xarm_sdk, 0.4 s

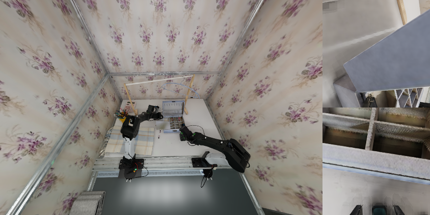R 231 -156 29, 50 9 -86, 18 -98 0, 33. L 420 32 66, 22 -78 -58, -25 -62 74, 0. Camera -124 59 886, 64 -1 -77, -2 -100 0
right.set_servo_cartesian([230.9, -156.5, 29.0, -180.0, -30.4, 10.5])
right.set_gripper_position(302)
left.set_servo_cartesian([419.6, 32.3, 65.7, 127.9, -19.6, 1.3])
left.set_gripper_position(0)

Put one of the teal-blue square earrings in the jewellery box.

right.set_servo_cartesian([226.9, -159.5, 12.6, -180.0, -29.3, 10.6])
right.set_gripper_position(311)
left.set_servo_cartesian([416.8, 34.3, 55.0, 129.6, -18.1, 1.1])
